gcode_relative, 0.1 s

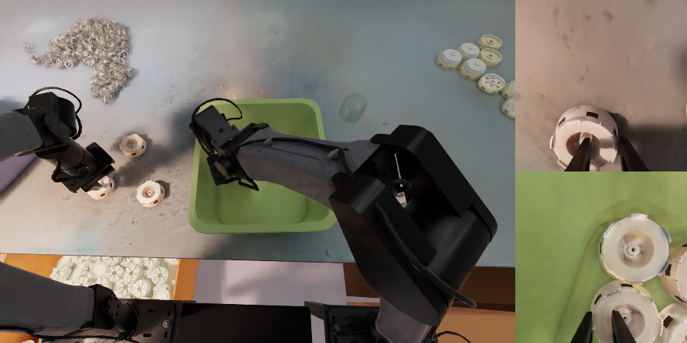R 338 59 30, 38 16 -91, 38 -92 -1, 19. L 301 378 24, 9 13 -99, 77 -64 -1, 30. Camera 63 -16 578, 43 2 -90, 3 -100 -1

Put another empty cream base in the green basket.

T1 G91 G1 X0.0 Y-0.6 Z-0.3 A0.0 B0.0 C0.0 S6.2
T2 G91 G1 X0.0 Y0.0 Z0.0 A0.0 B0.0 C0.0 S29.6
